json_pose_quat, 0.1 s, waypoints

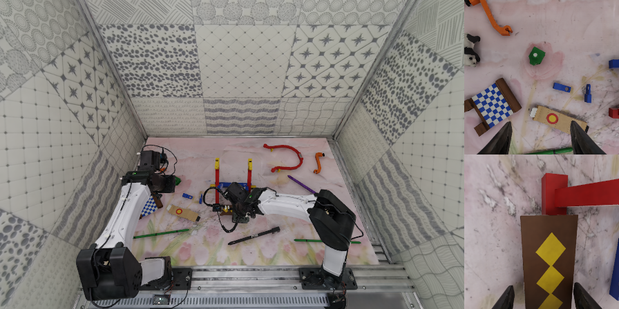R 249 32 40, 29 22 -93, 96 -2 29, 60. L 306 323 171, 46 0 -89, 0 -100 0, 61. Camera -118 57 881, 64 -1 -77, 0 -100 0
{"right": {"position": [0.249, 0.032, 0.040], "rotation": [0.025, 0.691, 0.699, 0.182], "gripper": 0.060}, "left": {"position": [0.306, 0.323, 0.171], "rotation": [0.002, -0.971, 0.001, -0.239], "gripper": 0.061}}

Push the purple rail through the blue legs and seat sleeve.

{"right": {"position": [0.247, 0.034, 0.060], "rotation": [0.021, 0.685, 0.702, 0.194], "gripper": 0.061}, "left": {"position": [0.307, 0.323, 0.171], "rotation": [-0.003, -0.971, 0.003, -0.238], "gripper": 0.062}}
